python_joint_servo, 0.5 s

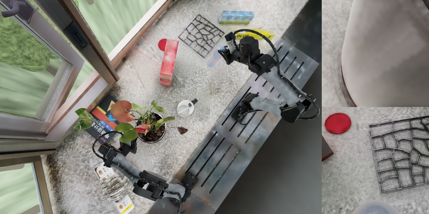R joints -14 63 60 -37 -1 -2, 323 -387 254, 75 -17 -64, -21 -98 1, 30. L joints 11 126 92 -66 50 80, 399 252 73, 3 -78 -63, -91 -29 31, 3. Camera 273 191 1168, 11 -15 -98, -78 -63 0
right.servo_j([-0.246, 1.098, 1.052, -0.652, -0.022, -0.033])
right.gripper.move(0.030)
left.servo_j([0.184, 2.202, 1.610, -1.150, 0.880, 1.388])
left.gripper.move(0.003)

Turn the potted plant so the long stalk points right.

right.servo_j([-0.391, 1.176, 1.060, -0.634, -0.103, -0.090])
right.gripper.move(0.000)
left.servo_j([0.126, 2.146, 1.486, -1.061, 0.929, 1.309])
left.gripper.move(0.004)
